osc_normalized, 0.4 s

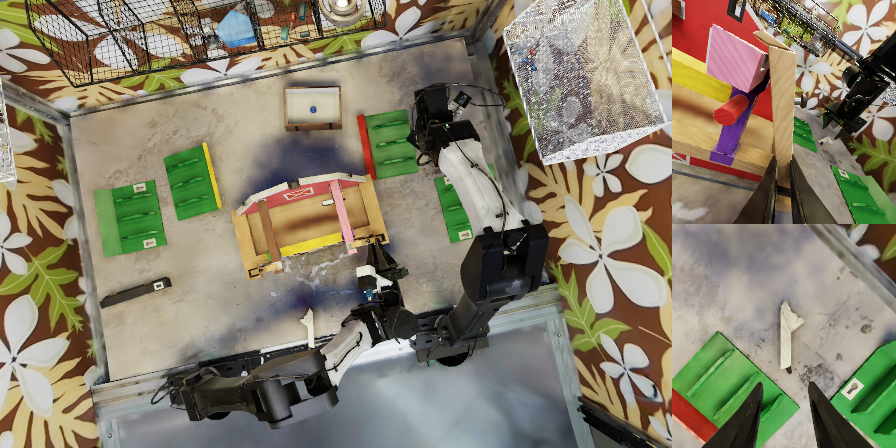R 464 -360 65, 25 -29 -92, -74 -67 0, 44. L 244 -162 102, 100 5 -2, 5 -88 47, 13. Camera 248 -70 867, 8 -2 -100, -21 -98 0

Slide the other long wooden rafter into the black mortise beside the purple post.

[0.000, 0.000, 0.000, 0.000, 0.000, 0.000, 0.05, 0.001, -0.007, -0.015, 0.000, 0.000, 0.000, 1.00]
